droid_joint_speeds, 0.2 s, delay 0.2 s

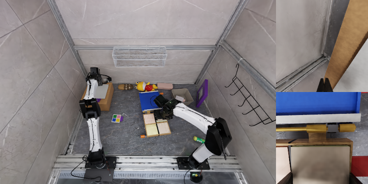R joints 38 93 72 -56 7 30, 280 -110 128, 24 5 -97, 11 -99 -3, 76. L joints 10 145 142 -44 -4 90, 638 429 152, 66 19 -73, -72 -12 -68, 0. Camera -122 54 892, 65 1 -76, 1 -100 0

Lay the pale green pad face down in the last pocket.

[-0.01, -0.01, -0.01, 0.01, -0.01, -0.01, 0.56, 0.00, 0.00, 0.00, 0.00, 0.00, 0.00, 1.00]
